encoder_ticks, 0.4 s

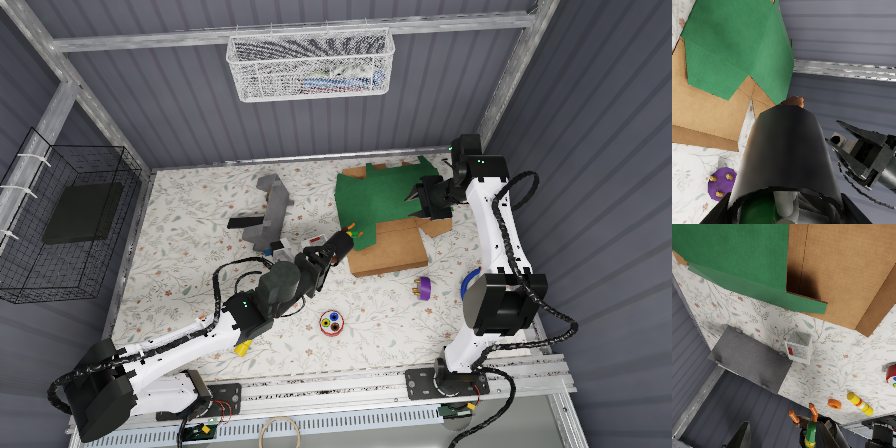R joints -5 101 103 -77 -33 76, 375 -246 233, 26 52 -81, -92 -13 -38, 36. L joints -57 78 47 11 -12 -95, 267 -35 212, 69 -65 -33, 25 -22 94, 57. Camera -87 -37 962, 51 -2 -86, -7 -100 -1
1995,3195,3222,1169,1675,2909,36,1403,2933,2580,2178,1909,963,57

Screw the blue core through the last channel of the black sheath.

1915,3151,3074,1202,1808,2745,36,1275,2781,2508,2144,1731,850,16
